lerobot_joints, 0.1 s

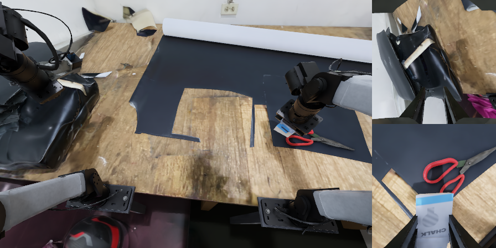R joints 8 79 52 -51 18 55, 268 -325 95, 23 -28 -93, -75 -66 1, 48. L joints 18 64 71 -65 -17 57, 240 438 249, 39 43 -81, -44 -68 -58, 35. Camera -54 4 553, 55 7 -83, 8 -100 -3
{"right_j1.pos": 7.6, "right_j2.pos": 79.1, "right_j3.pos": 52.2, "right_j4.pos": -51.4, "right_j5.pos": 17.9, "right_j6.pos": 54.8, "right_grip.pos": 52, "left_j1.pos": 17.6, "left_j2.pos": 64.5, "left_j3.pos": 71.1, "left_j4.pos": -64.8, "left_j5.pos": -17.4, "left_j6.pos": 57.2, "left_grip.pos": 38}

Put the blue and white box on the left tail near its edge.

{"right_j1.pos": 16.6, "right_j2.pos": 80.1, "right_j3.pos": 53.7, "right_j4.pos": -52.4, "right_j5.pos": 19.6, "right_j6.pos": 58.8, "right_grip.pos": 47, "left_j1.pos": 17.6, "left_j2.pos": 64.5, "left_j3.pos": 71.1, "left_j4.pos": -64.8, "left_j5.pos": -17.5, "left_j6.pos": 57.1, "left_grip.pos": 39}
